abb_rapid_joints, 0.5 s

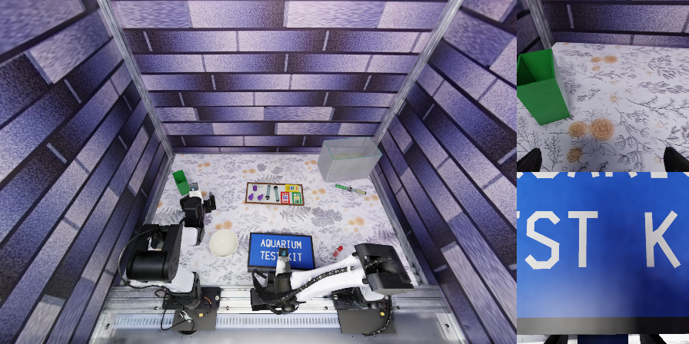R joints 96 102 62 -55 31 100, 61 -18 49, 52 -3 -86, -6 -100 0, 54. L joints -1 86 20 45 -11 -2, 380 330 101, 92 17 -34, 17 -98 -4, 94. Camera -143 68 886, 65 0 -76, 0 -100 0
T_ROB_R: MoveAbsJ [95.6,101.6,61.8,-55.2,30.6,100.2], vmax, fine, tool0;
T_ROB_R: g_MoveTo 53.7;
T_ROB_L: MoveAbsJ [-0.8,86.2,20.1,44.7,-11.0,-2.3], vmax, fine, tool0;
T_ROB_L: g_MoveTo 94.4;

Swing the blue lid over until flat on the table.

T_ROB_R: MoveAbsJ [95.6,101.8,61.7,-54.6,30.6,100.1], vmax, fine, tool0;
T_ROB_R: g_MoveTo 48.3;
